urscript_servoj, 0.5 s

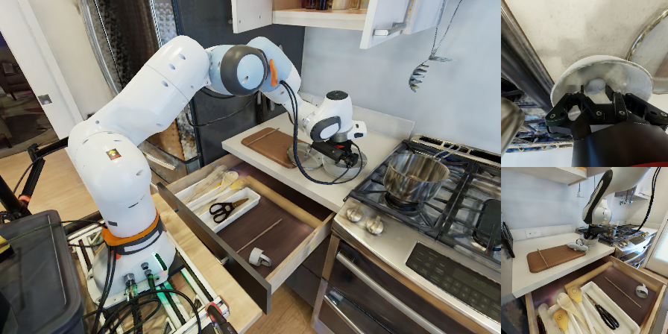R joints 1 54 -10 -83 18 157 -11, 788 -118 23, 33 -5 -94, 15 99 -1, 57. Camera -47 -510 627, 52 62 -58, 75 -66 -3
servoj([0.0111, 0.9489, -0.1795, -1.4565, 0.3120, 2.7437, -0.1979])
rq_move(90)

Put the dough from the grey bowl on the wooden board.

servoj([0.0057, 0.9483, -0.1721, -1.4588, 0.3235, 2.7531, -0.2147])
